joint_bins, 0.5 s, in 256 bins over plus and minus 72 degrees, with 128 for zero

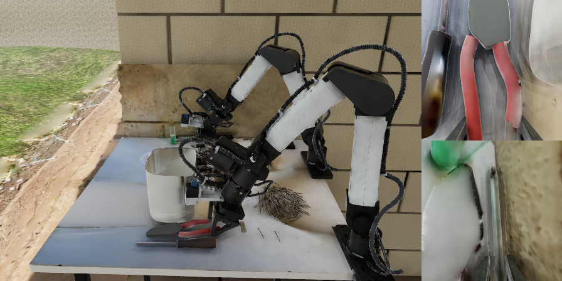R joints -21 114 60 6 17 -35, 429 -443 18, 50 -50 -71, -3 -83 56, 15. L joints -16 94 44 -13 -9 -25, 346 157 16, 48 2 -88, 17 -98 7, 49. Camera 316 879 546, 4 -92 -38, -100 -5 0

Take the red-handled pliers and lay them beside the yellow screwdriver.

128 128 128 129 128 127 0 128 128 128 128 128 128 166
